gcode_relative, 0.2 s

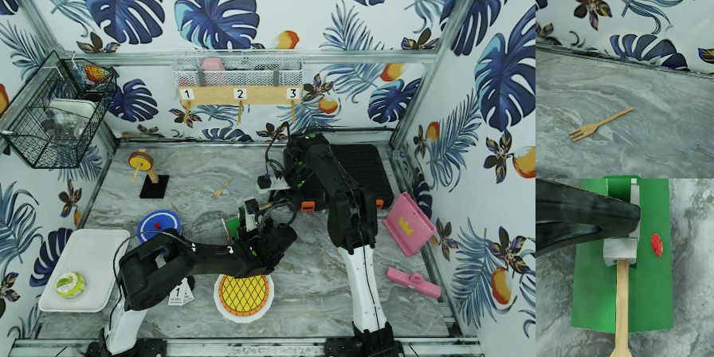R 406 -78 114, -24 57 -78, 92 38 0, 20. L 364 4 133, 93 36 -13, 36 -93 0, 31. Camera -127 -58 898, 63 0 -78, -1 -100 0

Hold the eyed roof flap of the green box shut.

T1 G91 G1 X-1.8 Y4.8 Z-0.2 A0.0 B0.0 C0.0 S8.6
T2 G91 G1 X0.0 Y0.0 Z0.0 A0.0 B0.0 C0.0 S24.2
